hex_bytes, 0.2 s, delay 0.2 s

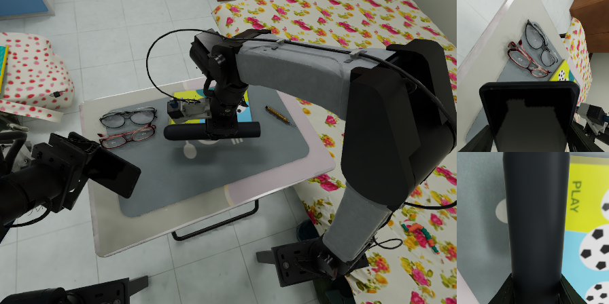R 15 511 286, -15 99 -3, -8 2 100, 40. L -227 441 164, 23 72 65, 40 -68 61, 75. Camera 569, 9 91 40, 100 -10 0

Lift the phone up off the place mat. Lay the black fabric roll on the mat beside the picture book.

7F880A8997CF83380DFFF800800800800800800A39
